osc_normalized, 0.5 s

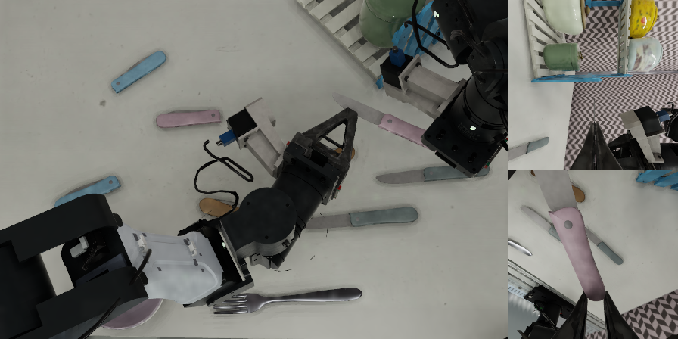R 262 -222 157, 3 -3 -100, 78 -63 4, 20. L 302 -103 149, 84 -54 1, -1 0 100, 1. Camera -2 -3 853, 32 1 -95, 1 -100 -1

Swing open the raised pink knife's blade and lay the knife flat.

[0.002, 0.001, 0.001, 0.001, -0.002, -0.001, 1.00, -0.002, 0.003, -0.002, 0.000, 0.000, -0.005, 0.57]
